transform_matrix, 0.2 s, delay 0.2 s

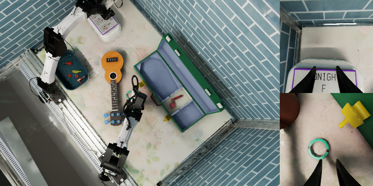R 359 -74 31, 25 37 -90, 78 -62 -4, 32. L 585 432 100, 54 1 -84, 0 -100 -1, 49. Camera 307 -181 1269, 8 10 -99, 77 -64 0
right matrix: 0.574 0.780 0.249 0.359 0.690 -0.625 0.366 -0.074 0.441 -0.039 -0.897 0.031; gripper: 0.032
left matrix: 0.841 -0.004 0.541 0.585 -0.010 -1.000 0.008 0.432 0.541 -0.012 -0.841 0.100; gripper: 0.049

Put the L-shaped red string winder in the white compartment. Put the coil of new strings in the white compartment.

right matrix: 0.563 0.764 0.317 0.370 0.662 -0.646 0.381 -0.067 0.495 -0.004 -0.869 0.046; gripper: 0.031
left matrix: 0.827 -0.028 0.562 0.588 -0.025 -1.000 -0.013 0.431 0.562 -0.003 -0.827 0.109; gripper: 0.050
